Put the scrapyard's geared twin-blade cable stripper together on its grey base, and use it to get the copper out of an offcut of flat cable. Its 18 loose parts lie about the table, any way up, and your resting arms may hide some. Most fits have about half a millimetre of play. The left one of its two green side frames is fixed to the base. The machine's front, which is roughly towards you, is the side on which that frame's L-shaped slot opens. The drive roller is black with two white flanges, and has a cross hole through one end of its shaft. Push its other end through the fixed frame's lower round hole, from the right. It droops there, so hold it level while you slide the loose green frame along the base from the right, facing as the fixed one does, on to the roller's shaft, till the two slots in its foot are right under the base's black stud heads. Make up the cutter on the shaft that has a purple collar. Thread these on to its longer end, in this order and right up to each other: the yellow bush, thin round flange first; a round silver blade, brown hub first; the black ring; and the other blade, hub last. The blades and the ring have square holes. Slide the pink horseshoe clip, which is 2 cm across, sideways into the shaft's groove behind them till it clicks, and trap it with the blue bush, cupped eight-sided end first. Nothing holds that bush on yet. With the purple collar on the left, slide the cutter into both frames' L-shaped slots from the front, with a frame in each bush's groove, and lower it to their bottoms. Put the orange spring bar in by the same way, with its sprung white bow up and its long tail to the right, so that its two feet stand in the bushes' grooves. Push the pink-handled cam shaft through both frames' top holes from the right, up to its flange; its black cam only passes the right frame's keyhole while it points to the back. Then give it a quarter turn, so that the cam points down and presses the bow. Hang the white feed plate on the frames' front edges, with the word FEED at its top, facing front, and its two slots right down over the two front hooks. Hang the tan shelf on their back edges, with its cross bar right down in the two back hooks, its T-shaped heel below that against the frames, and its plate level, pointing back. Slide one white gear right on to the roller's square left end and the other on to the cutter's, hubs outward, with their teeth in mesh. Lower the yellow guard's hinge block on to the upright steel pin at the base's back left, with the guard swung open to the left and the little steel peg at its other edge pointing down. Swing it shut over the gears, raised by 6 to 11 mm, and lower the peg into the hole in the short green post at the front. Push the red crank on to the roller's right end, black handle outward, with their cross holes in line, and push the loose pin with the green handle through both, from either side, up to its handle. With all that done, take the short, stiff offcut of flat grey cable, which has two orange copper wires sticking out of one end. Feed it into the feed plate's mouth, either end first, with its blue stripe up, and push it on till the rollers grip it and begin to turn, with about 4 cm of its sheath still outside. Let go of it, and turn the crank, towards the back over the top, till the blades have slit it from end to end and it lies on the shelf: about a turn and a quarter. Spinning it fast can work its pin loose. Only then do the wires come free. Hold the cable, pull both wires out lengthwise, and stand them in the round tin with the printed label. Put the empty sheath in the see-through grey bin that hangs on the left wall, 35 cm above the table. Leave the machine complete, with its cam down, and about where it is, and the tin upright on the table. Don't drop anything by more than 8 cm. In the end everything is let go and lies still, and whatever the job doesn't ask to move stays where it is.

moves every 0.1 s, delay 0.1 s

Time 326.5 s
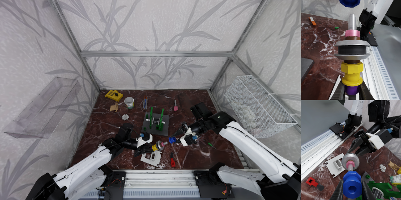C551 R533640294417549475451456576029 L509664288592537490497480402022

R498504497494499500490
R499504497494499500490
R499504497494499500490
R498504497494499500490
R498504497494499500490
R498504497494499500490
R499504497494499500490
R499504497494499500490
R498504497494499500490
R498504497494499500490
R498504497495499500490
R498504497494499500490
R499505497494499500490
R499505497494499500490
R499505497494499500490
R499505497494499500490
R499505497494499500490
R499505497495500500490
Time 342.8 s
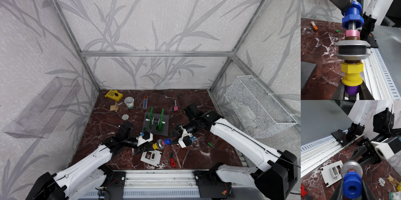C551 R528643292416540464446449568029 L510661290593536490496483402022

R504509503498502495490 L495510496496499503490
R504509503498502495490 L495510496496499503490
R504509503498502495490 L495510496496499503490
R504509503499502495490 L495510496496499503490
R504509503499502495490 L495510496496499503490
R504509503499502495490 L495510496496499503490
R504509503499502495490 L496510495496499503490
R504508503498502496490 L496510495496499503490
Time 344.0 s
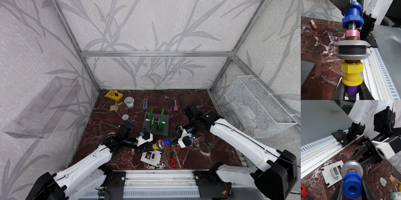C551 R528644292417541463446451568029 L510662289593536490496482402022

R504505503499502497490 L497508497497499502490
R503505503499502497490 L497508496497499502490
R503505503499502497490 L497508497497499502490
R503505503499502497490 L497508497497499502490
R503505503499502497490 L497508497497499502490
R504505503499502497490 L497508497497499502490
R504505503499502497490 L497508497497499502490
R503505503499502497490 L497508497497499502490
R503505503499502497490 L497507497498499502490
R503504503499502497490 L498506498
R504503503499502497490 L498505498
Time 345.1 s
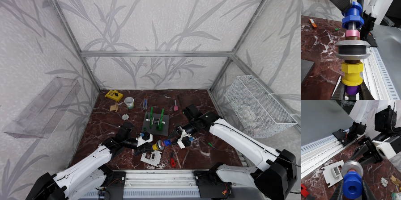C551 R528644292417542463445451568029 L510663289593536490496481402022

R504503504499502497490 L498505499
R504502504499502498490 L498505500
R504502504499502498490 L499505500
R504501504500502498490 L499504500
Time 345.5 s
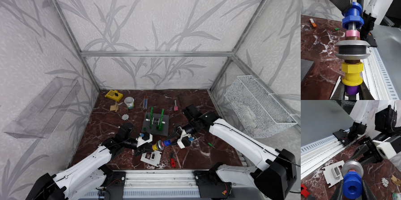C551 R528645292417542462445452568029 L510663289593536490497481402022

R504502504500502498490 L499504500
R504501504500502498490 L499504500
R504501504500502498490 L499504500
R504501504500502498490 L499504500
R504501504500502498490 L499504500
R504501504500502498490 L499504500
R504501504 L499504500
R503501504 L499504500
R503500503 L499504500
R502500503 L498504501
R502499503 L498504501
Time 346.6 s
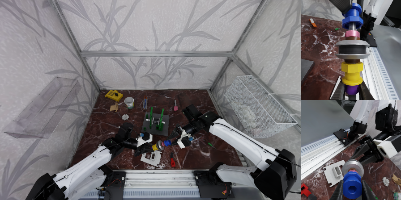C551 R528645292418542462444453569029 L510663289593536490497480402022

R502499503 L499504500
R502499503 L499504499
R502499503 L499504500
R501499503 L499504501
R501499503 L499504500
R500499503 L499504500
R500499503 L499504500
R500499503 L499504500
R500498503 L499504500
R500498503 L499504500
R500498503 L499504500
R500498503 L499504500
R499498503 L499504500
R499498503 L499503500
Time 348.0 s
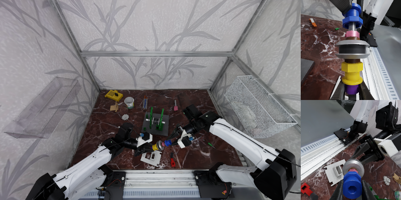C551 R529645292418543463444454569029 L509663289593537490497480402022

R499498503 L499503500
R499498503 L499503500
R499498503 L499503500
R499498503 L499502500
R499498503 L499502500
R499498502 L499502500
R499498502 L499502499
R499498502 L499502499
R499498502 L499502499
R499497502 L499502499
R499498502 L499502499
R499498502 L499502499
R499497502 L499502499
R504494502502502502490 L499502499
R508491502503504502490 L499502499
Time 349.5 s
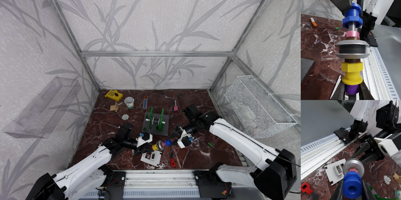C551 R529646292418544463444454570029 L509663289592537491498480402022

R512489501504505503490 L500502499
R513487498504504504490
R505492493502501504490
R497496489499498504490 L500503502
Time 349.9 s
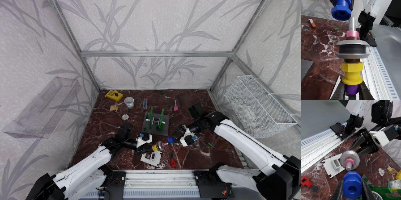C551 R533644296416546473450450571029 L509663288593536489495481402022

R492499488498497504490 L500504503498498502490
R490499490498497504490 L500504503498498502490
R490496489498497505490 L500504503498498502490
R492494489498497505490 L499504503498498502490
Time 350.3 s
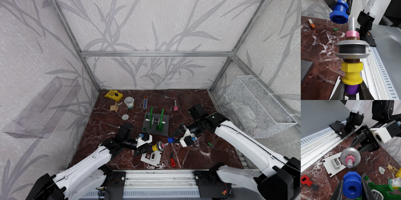C551 R533646295416547473450451571029 L509663288593536488495481402022

R494493489498497505490 L500504503498498502490
R495491489499496505490 L500504503498498502490
R495491488499496505490 L500504503498498502490
R495491488499496505490 L500504503498498502490
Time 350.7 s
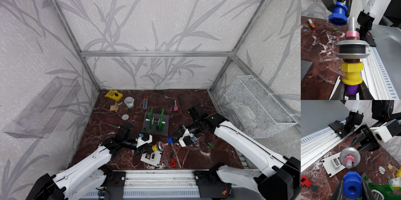C551 R532646296416547474450451572029 L509663288593536488495481402022

R495491488499496505490 L500504503498498502490
R495491488498496505490 L500504503498498502490
R495491488498496505490 L500504503498498502490
R495491488498496505490 L500504503498498502490
R495491488499496505490 L500504503498498502490
R495491488499496505490 L499503503499498502490
R496491489498496505490 L499502503
R496492490498497505490 L500501503
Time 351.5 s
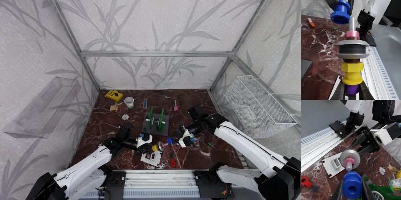C551 R532646295416547473450451571029 L509663288592536488495480402022

R496492491498497505490 L500501503
R496492491498497505490 L500501503
R497493490498497505490 L500500503
R497493490498497505490 L500500503
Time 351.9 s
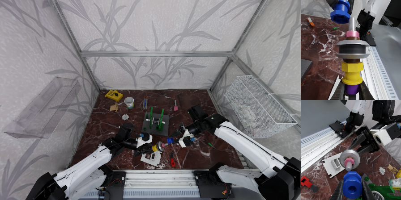C551 R532646295416547473450451572029 L509663288592536488495480402022

R497493490498497505490 L500500503
R496492491498497505490 L500500504
R496492491498497505490 L500500504
R496492491498497504490 L500500504
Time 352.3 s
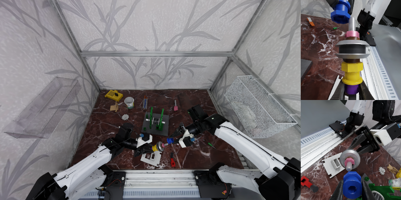C551 R532646295416547473450451572029 L509664288592536488495480402022

R497492491498497504490 L500500503
R497492491498497505490 L500500503
R496492491498497505490 L500500503
R496492491498496505490 L500500504
R496492491498496504490 L500500504
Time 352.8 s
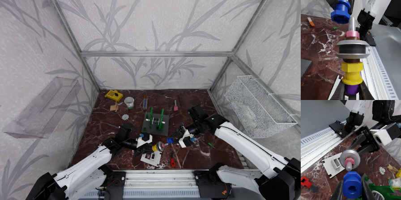C551 R532646295416547473450451572029 L509664288592536488495480402022

R497492491498496504490 L500500503
R496492492499496505490 L500500503
R496492492498496505490 L500500503
R496492492498496505490 L500500504
R496492492498496505490 L500500504
R496492492499496505490 L500500503
R496492492498496505490 L500500503
R496492492498497505490 L500500503
R496492492498497504490 L500500504
R496492492498497504490 L500500504
R496492492498497504490 L500500503
R500488487496498506490 L500500503
R503483482495500508490 L500500503
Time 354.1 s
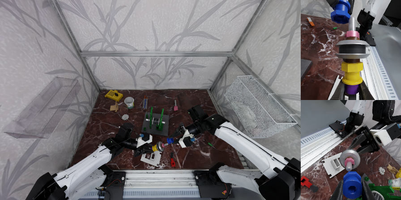C551 R532646295416547473450451571029 L509663288592536487495480402022

R501486482495500507490 L500500504
R497491487496499506490 L500500504
R496499496496500502490 L500499503
R494504500497500501490 L500499502
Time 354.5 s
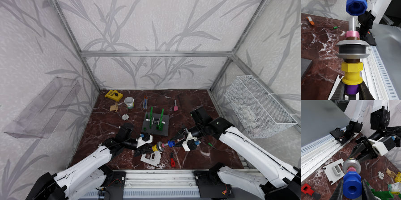C551 R532642289413540471453450573029 L509664288592537488496480402022

R493506502 L501498501
R494506501 L501498501
R497504502 L500498502
R498503503 L500498502
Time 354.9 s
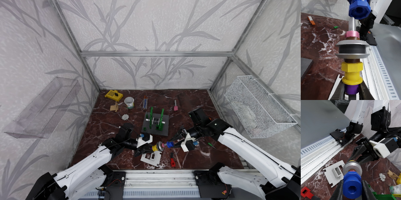C551 R531643289413540470453450573029 L509664288592538489496480402022

R499502503 L500498501
R499503502 L501498501
R500503502 L501498501
R500503502 L501498501
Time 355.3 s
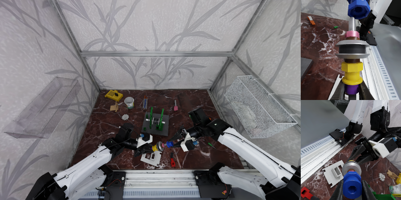C551 R531643289413540470453451573029 L509664288592538489496480402022

R500503502 L500498501
R500503502 L501498501
R500503502 L501498501
R500503502 L501498501
R500503502 L500498502
R500503501 L500498502
R500502501 L501498501
L501498501
L501498501
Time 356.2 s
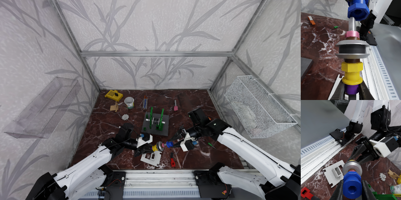C551 R530644290413540470453451573029 L509664288592538489496480402022

L500498501
L501498501
L501498501
L501498501
L500498501
L500498501
L501498501
L501498501
L501498501
L500498501
R502498500 L501498501
R504497501 L501498501
R506497501 L501498501
R507496503 L500498501
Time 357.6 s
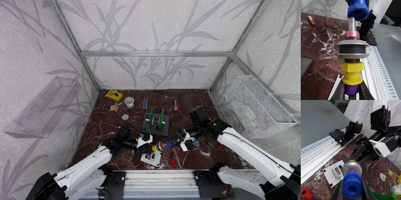C551 R531644290413539470453452574029 L509664288592538489497480402022

R507496505503499501490 L500498501
R506495505504498502490 L501498501
R504495504504498502490 L501498501
R502494501503499502490 L501498501
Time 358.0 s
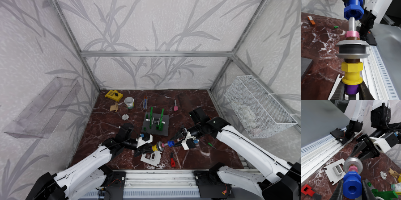C551 R533645291413540470452452574029 L509664288592538489497480402022

R501493500503499502490 L501498501
R501493501 L501498501
R501493501 L500498501
R501493501 L500498501
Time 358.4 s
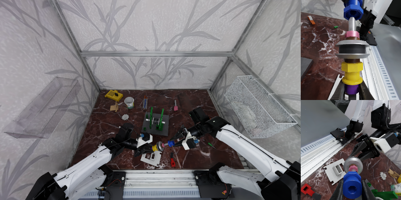C551 R533645291413539469452451573029 L509664288592538489497479402022

R501494501 L500498501
R501494501 L500498501
R501494501
R501494501
R501494501
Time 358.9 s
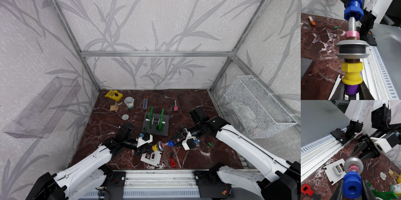C551 R533645291413539469452451573029 L509664288592538489497480402022

R501494501
R501495501
R501497500
R500498499
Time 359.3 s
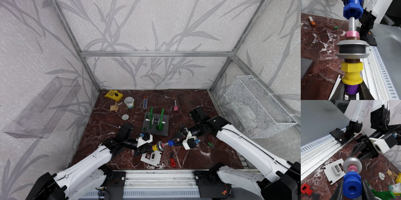C551 R533644291413539470453450572029 L509664288592538489497480402022

R500498500
R500498500
R500498500
R500498500
R500498500
R500498500
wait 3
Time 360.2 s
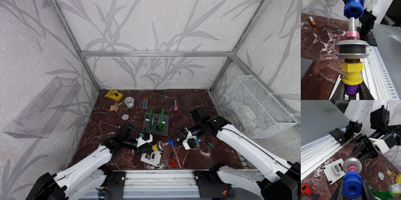C551 R533643291413539470453449572029 L509664288592537489496480402022

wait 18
R498501499501499499490
R496502499502498500490
R494503499503497500490
R493504500504496499490
R493505500504497499490
R495505502503498499490
R497506502
